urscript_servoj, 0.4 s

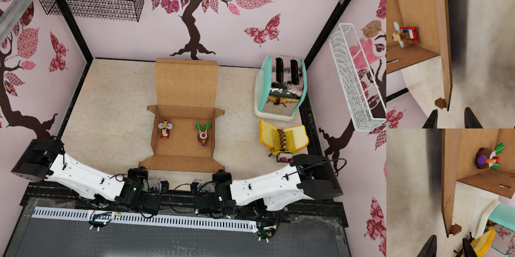R joints 98 75 35 -58 47 2, 101 -139 73, 74 1 -67, 66 16 73, 28. L joints -100 72 32 -62 -46 -10, 96 162 70, 74 1 -67, -67 10 -73, 28. Camera -184 -35 915, 50 1 -87, 6 -100 2
servoj([1.7067, 1.3104, 0.6095, -1.0114, 0.8252, 0.0411]) # right
rq_move(177) # right
servoj([-1.7384, 1.2537, 0.5533, -1.0824, -0.8071, -0.1830]) # left
rq_move(175) # left

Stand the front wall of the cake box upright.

servoj([1.6894, 1.3137, 0.6003, -0.9796, 0.8195, 0.0402]) # right
servoj([-1.7075, 1.2243, 0.5320, -1.0522, -0.8160, -0.0999]) # left
rq_move(177) # left
